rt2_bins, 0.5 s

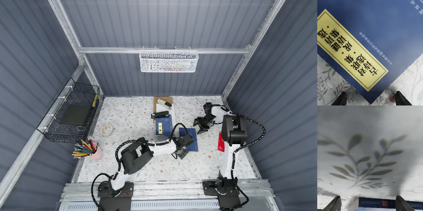R 388 -242 14, -11 40 -91, -97 -24 1, 65. L 224 -96 14, 23 -26 -94, -76 -65 0, 61. Camera -98 55 913, 63 -1 -78, -1 -100 0

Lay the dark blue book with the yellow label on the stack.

0 114 134 121 126 141 130 123 134 126 123 132 128 130 133
